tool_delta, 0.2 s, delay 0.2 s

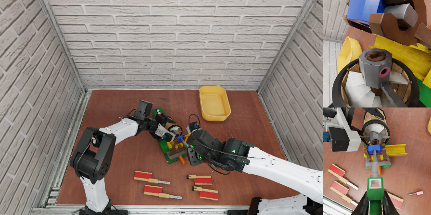R 125 689 342, -27 81 53, 93 8 36, 22. L 46 775 499, 81 55 18, -38 74 -56, 71. Camera 901, 0 77 63, 100 0 0

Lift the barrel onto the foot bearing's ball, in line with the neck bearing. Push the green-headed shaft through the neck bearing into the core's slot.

R500500503499499500478 L500500500500500500458
